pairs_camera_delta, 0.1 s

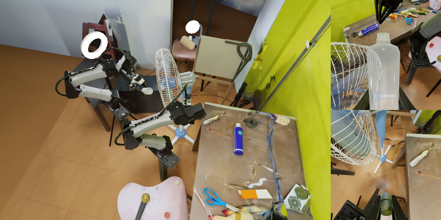R 110 28 1045, 15 -7 99, 98 14 -13, 17. L -112 -108 1108, 75 65 11, -62 75 -24, 37. Camera 1127, 0 -53 -85

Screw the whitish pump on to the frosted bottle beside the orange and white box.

R: position x=-27 y=-33 z=-9 rotation rx=+4.0 ry=-2.3 rz=-14.3 grip=-17 | L: position x=+0 y=+0 z=+0 grip=-37
